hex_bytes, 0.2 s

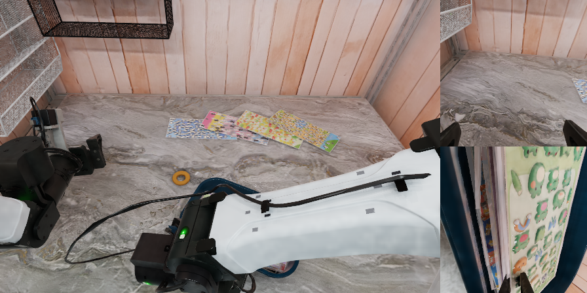R 55 471 212, 29 79 53, 33 -61 72, 8. L -309 408 422, -11 19 98, 99 -6 12, 91. Camera 534, 2 70 71, 100 -4 0

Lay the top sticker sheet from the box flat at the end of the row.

7F78AE7637A182781BFFF800800800800800800000
